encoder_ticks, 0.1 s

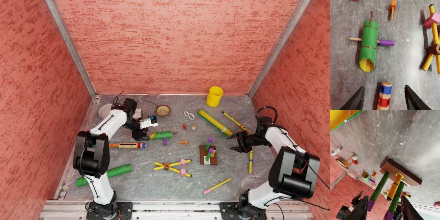R joints -20 91 59 -56 -42 48, 294 -291 106, 25 61 -76, -85 -24 -47, 44. L joints -11 105 80 -56 31 64, 342 152 110, 2 -52 -85, -98 -19 9, 58. Camera -116 61 883, 63 -1 -77, 0 -100 1
1825,3078,2723,1407,1572,2589,44,1925,3237,2953,1406,2401,2779,58

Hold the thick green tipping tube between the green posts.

1842,3092,2724,1457,1582,2478,45,1955,3317,2957,1531,2524,2846,59
